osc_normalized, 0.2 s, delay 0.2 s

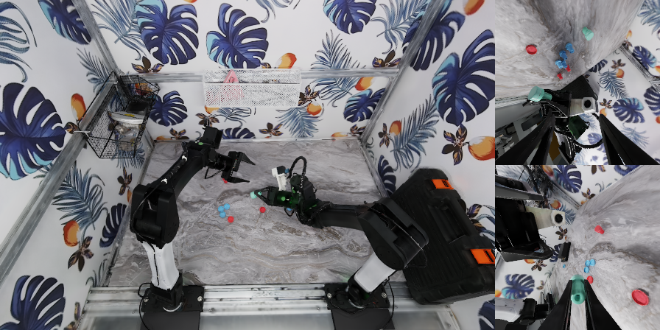R 327 8 150, 44 85 -31, 38 -48 -79, 17. L 378 44 216, 3 -84 -55, 79 -32 53, 65. Camera -130 45 881, 63 0 -77, -1 -100 -2

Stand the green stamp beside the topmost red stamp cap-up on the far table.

[0.059, -0.114, 0.081, 0.200, 0.057, -0.101, 0.80, 0.002, -0.001, 0.003, -0.004, -0.003, 0.005, -0.42]
